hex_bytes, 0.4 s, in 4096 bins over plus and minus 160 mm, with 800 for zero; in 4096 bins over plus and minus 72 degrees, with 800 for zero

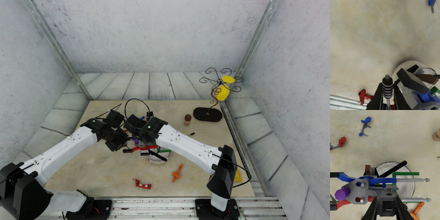R -65 581 330, -3 87 50, 100 -1 7, 27. L -220 651 326, 18 96 20, 65 -27 71, 12. Camera 792, 0 75 66, 100 0 0

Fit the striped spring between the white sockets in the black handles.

800800800800800800FFF8018017FD800800800FF3
